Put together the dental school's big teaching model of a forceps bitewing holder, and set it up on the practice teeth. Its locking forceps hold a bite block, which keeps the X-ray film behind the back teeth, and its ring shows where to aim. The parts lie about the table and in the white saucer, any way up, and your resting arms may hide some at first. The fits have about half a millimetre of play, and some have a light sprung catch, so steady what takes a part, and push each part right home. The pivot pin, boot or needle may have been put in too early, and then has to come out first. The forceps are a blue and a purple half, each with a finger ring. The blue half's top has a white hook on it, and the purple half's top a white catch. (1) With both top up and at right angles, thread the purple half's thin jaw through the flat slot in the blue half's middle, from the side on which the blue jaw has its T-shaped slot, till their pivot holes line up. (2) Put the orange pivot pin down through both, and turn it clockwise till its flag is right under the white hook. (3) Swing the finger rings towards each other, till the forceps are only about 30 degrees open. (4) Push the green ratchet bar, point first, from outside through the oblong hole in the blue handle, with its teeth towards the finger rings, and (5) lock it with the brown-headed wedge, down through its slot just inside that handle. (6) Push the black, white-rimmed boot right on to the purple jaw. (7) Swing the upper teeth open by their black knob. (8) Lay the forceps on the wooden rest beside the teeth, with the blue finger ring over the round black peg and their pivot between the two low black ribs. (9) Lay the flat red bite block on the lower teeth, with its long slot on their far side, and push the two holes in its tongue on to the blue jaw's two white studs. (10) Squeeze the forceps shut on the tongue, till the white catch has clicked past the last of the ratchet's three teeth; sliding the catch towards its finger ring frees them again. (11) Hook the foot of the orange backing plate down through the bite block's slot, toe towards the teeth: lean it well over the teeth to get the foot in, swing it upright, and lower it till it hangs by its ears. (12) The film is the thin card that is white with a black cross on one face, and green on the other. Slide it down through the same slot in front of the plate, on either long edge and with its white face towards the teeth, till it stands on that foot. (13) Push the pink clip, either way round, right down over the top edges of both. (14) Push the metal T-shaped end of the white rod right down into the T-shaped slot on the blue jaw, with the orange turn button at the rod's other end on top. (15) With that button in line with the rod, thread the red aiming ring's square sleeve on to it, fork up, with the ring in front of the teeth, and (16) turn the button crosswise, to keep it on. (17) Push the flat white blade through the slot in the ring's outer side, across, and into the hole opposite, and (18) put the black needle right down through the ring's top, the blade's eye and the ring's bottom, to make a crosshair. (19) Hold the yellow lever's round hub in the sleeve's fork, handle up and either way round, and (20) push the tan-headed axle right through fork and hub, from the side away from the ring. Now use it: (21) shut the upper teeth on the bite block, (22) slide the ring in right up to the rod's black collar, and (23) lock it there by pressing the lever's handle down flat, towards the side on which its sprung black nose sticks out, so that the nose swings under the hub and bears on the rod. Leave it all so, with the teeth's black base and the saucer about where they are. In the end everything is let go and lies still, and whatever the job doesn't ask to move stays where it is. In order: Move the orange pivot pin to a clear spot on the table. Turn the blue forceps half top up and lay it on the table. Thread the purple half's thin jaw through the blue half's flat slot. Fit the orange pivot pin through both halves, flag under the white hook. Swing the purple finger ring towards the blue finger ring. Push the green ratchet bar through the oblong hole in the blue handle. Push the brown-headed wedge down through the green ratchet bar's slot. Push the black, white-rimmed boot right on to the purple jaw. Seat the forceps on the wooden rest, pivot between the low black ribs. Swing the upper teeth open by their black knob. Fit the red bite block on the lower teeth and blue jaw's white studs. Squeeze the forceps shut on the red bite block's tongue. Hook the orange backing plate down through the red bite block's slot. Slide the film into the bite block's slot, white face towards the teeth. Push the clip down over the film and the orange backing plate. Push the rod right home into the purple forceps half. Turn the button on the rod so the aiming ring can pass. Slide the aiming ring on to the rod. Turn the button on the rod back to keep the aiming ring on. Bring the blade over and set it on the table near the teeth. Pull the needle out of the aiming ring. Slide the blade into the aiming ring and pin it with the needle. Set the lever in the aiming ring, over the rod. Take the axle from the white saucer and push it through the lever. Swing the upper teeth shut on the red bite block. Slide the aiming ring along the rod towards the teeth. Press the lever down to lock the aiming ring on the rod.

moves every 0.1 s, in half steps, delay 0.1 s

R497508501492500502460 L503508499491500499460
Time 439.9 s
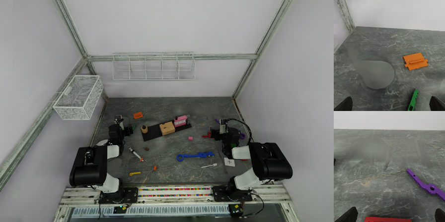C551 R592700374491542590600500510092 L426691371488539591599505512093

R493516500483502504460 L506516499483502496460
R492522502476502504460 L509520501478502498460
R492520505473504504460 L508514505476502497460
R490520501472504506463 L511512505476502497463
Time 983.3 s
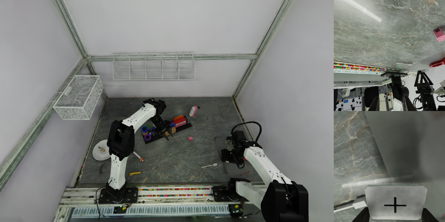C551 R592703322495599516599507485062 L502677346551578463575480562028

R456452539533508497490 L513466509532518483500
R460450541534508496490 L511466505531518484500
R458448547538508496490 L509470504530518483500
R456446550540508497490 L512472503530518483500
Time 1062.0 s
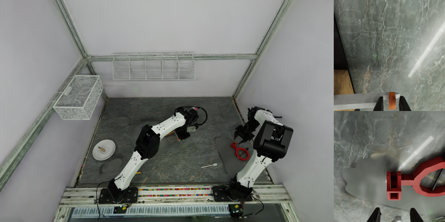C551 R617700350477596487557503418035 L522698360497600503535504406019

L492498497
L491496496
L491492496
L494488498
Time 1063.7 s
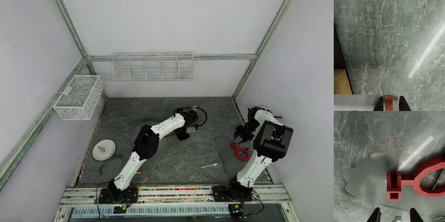C551 R617700350477596487557503418035 L521698359498600504535504406019

hold
hold
L500500500499500502486
L500500500499500502486
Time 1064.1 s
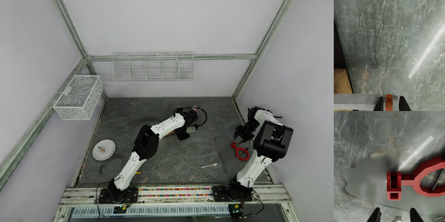C551 R617700350477596487557503418035 L521698359498600504535504406011

L500500500499500502495
hold
hold
L502504501
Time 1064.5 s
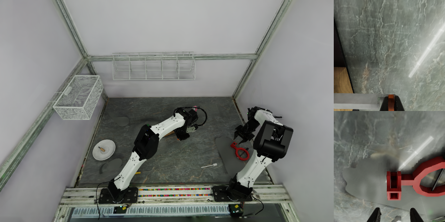C551 R617700350477596487557503418035 L521697359498600503535504406007

L502506504500512500500
L504506505502524501500
L507506504503534499500
L507506504503540499500
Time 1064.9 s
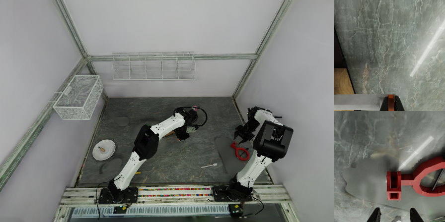C551 R617700350477596487557503418035 L521697359498600503528504404007

L505506503503544499500
L502506501502548501500
L501506498502554501500
L501506498501558503500
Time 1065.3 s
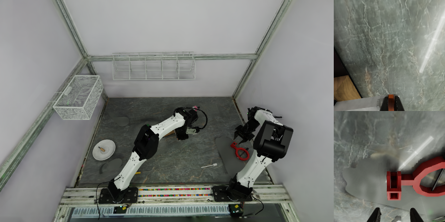C551 R617700350477596487557503418035 L522697360498600504507504400007

L501506498501560503500
L500504500501560503500
L500504500502560501500
L500504500502560501500
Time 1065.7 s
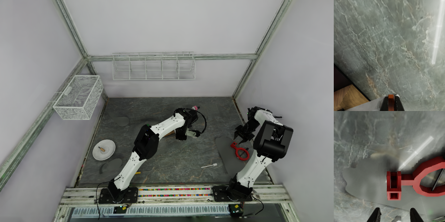C551 R617700350477596487557503418035 L522697360498600503479503402007

L499504497501560503500
L499502497501560503500
L498502496501560503500
L499502497499560502500
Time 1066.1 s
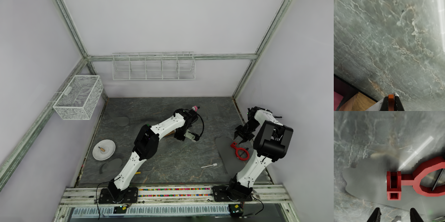C551 R617700350477596487557503418035 L524698360499600504453503412007

L499502497499562502500
L497502498501562503500
L497502498501560503500
L495502497501560503500
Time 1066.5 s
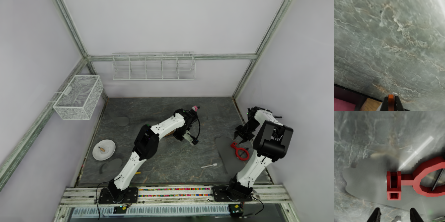C551 R617700350477596487557503418035 L525698360499600503432502426007

L495502497501552503500
L495502497501546503500
L495500497501540503500
L495500497499538502500
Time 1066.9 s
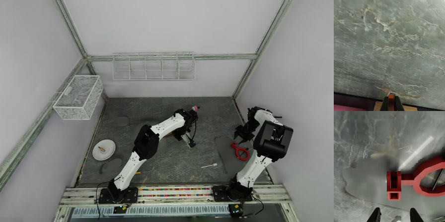C551 R617700350477596487557503418035 L525698360499600503415501447007

L494500498499536502500
L494500498499534502500
L495500497502524501500
L495500497502516501500
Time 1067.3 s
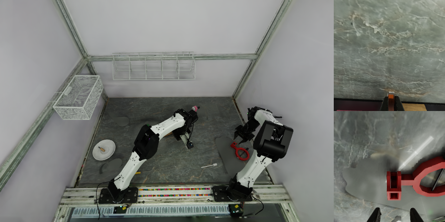C551 R617700350477596487557503418035 L526698360499600503408501461007

L495500497500508500500
L495500497
L497498498
L497500498
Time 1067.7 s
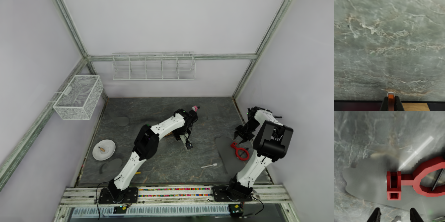C551 R617700350477596487557503418035 L526698359499600503407501463007

L497500498
L497500498
L497498498
hold
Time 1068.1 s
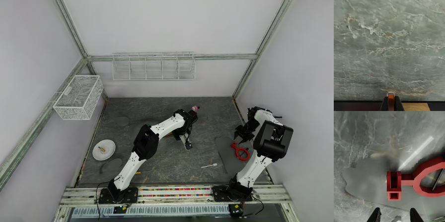C551 R617700350477596487557503418035 L526698359500600503407501464007

hold
hold
L498498499500500500506
L498498499500500500506
L498498499500500500505
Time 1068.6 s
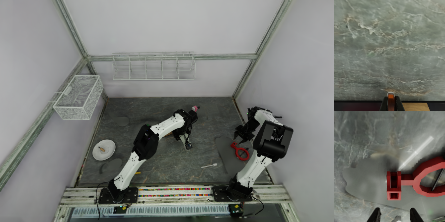C551 R617700350477596487557503418035 L525698359499600504407501464012

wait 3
L499496497
L496490495499500502500
L494484491495500504500
L489478488494500506500
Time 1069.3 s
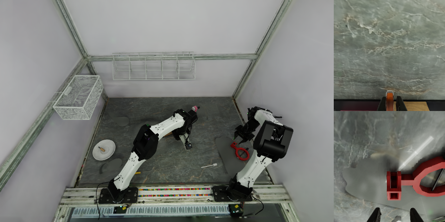C551 R617700350477596487557503418035 L525697359499600503407500464012

L499462494499500502500
L506454502501500498500
L508464503
L504480500
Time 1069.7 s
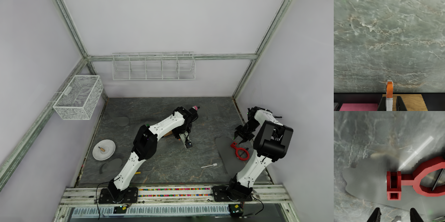C551 R617700350477596487557503418035 L526690360501600505407502464012

L499502494
L499506494
L502506497
L503508499
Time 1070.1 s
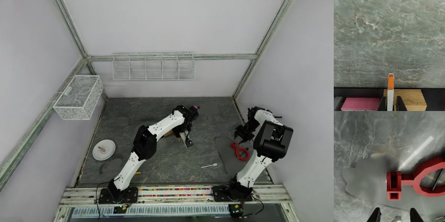C551 R617700350477596487557503418035 L525689359500600504407501464012

L503510499
L502512501
L500514500
L500514500
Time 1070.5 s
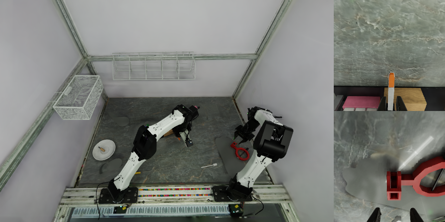C551 R617700350477596487557503418035 L525689359500600504407501464012

L501510498
L501506498
hold
hold
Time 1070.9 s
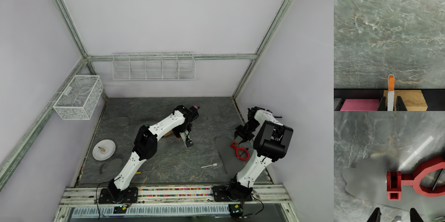C551 R617700350477596487557503418035 L525690359499600504407500464012

hold
R500500500500500500509
R500500500500498500508
R500500500500498500505
hold
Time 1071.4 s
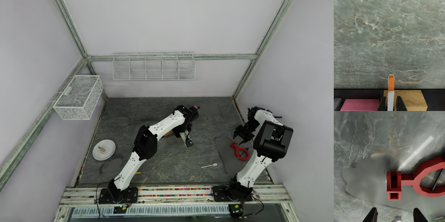C551 R617700350477596487557503418043 L525690359499600504407500464012

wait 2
R496516502
R493530503504500498500
R493540503
R495538504
R497528508
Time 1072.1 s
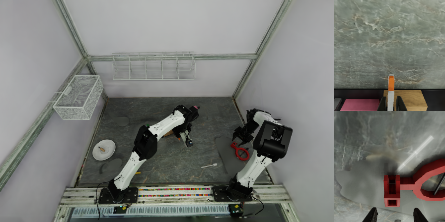C551 R616704349477596487558503418043 L525690359499600504407500464012

R496526507
R493526500501500498500
R493524500
R494518501
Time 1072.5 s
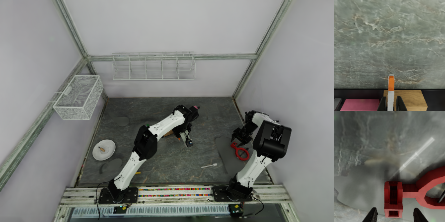C551 R615707349478597488558503419043 L525690359499600504407500464012

R496518500500502500500
R495520497
R495518497
R497514498
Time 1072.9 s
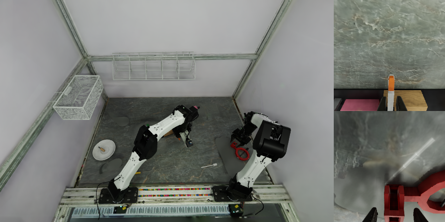C551 R615709348477597488558503419043 L525690359499600504407500464012

R498510503
R498508503
R497508501
R497508501
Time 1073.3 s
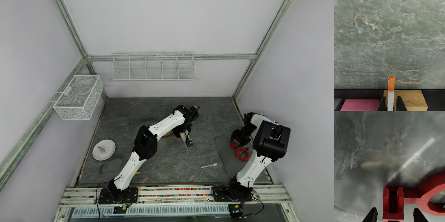C551 R615709349478597488558504419043 L525690359499600504407500464012

R497506501
R497504501
R497504501
R498504499
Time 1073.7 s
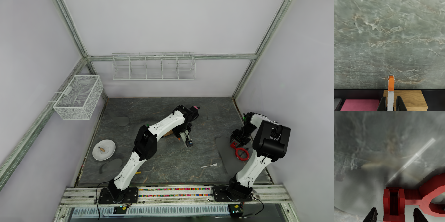C551 R615710349478597489558504418043 L525690359499600504407500464012

R498504499
R498504499
hold
hold
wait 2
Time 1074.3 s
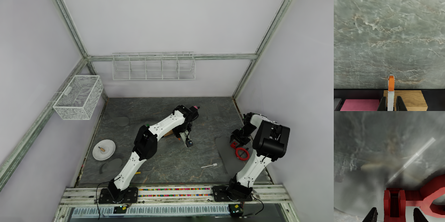C551 R614710349478597488558503418043 L525690359499600504407500464012

hold
hold
R500500500497500501465
R500500500497500501465
R500498500499500502482
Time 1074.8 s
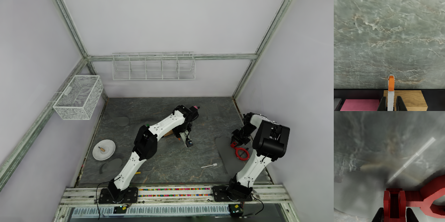C551 R614710349477597488557503418020 L525690359499600504407500464012

R501498498500500500489
R501498498498500499489
R501498498500500500489
R499482497 L503500499498492492500
R497466498500498500490 L506502499496484483500
R495450497 L511496498495478475500
